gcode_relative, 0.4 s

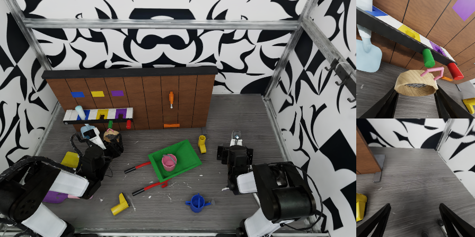R 365 -317 66, 87 -21 -46, -17 -98 12, 95. L 375 200 110, 97 -8 -24, 5 -86 50, 68. Camera -127 -58 870, 63 -2 -78, 0 -100 2

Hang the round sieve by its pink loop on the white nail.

T1 G91 G1 X0.0 Y0.0 Z0.0 A0.0 B0.0 C0.0 S95.4
T2 G91 G1 X-14.2 Y-44.1 Z16.8 A-0.9 B2.3 C-0.4 S60.7
